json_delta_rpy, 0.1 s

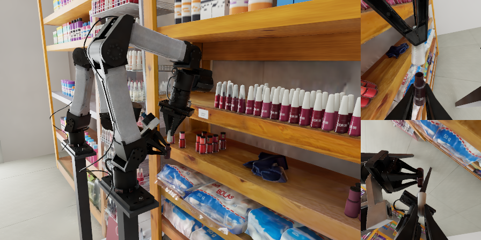R 181 -189 152, -17 21 -96, 52 -81 -26, 13. L 190 -147 73, 40 -85 -33, -90 -30 -33, 23. Camera -273 -844 379, 59 78 -23, 80 -60 0

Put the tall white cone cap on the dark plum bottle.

{"right": {"position": {"x": 0.3, "y": 0.4, "z": -0.8}, "rotation": {"roll": 0.2, "pitch": 0.2, "yaw": 0.2}, "grip": 0.00}, "left": {"grip": 0.09}}
